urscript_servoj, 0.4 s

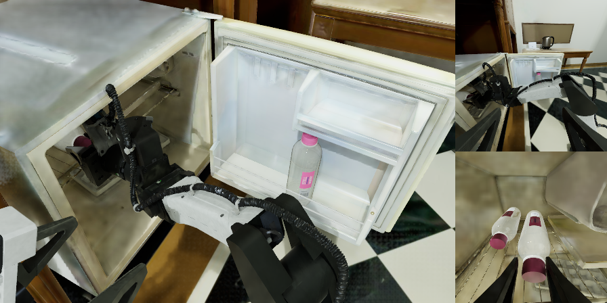R joints 52 118 92 22 -16 -1, 351 351 295, 38 92 -7, 93 -38 0, 42. L joints -24 18 84 -68 1 0, 52 141 454, 91 -42 -4, -42 -91 0, 91. Camera -99 -4 744, 72 11 -69, 14 -99 0
servoj([0.9003, 2.0606, 1.6061, 0.3785, -0.2830, -0.0167]) # right
rq_move(141) # right
servoj([-0.4185, 0.3157, 1.4611, -1.1819, 0.0116, -0.0020]) # left
rq_move(8) # left

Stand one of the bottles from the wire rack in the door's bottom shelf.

servoj([0.9001, 2.0640, 1.6121, 0.3533, -0.2765, -0.0173]) # right
rq_move(181) # right
rq_move(6) # left
